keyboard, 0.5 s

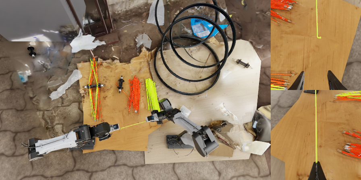R 109 1091 127, -78 58 -24, -29 1 96, 2. L -150 1038 56, 42 90 12, 27 0 -96, 44. Camera 1170, 2 95 31, 100 -2 0

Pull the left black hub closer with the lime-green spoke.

R> d29 r17 w24 i8 e4 l2 x2 L> s1
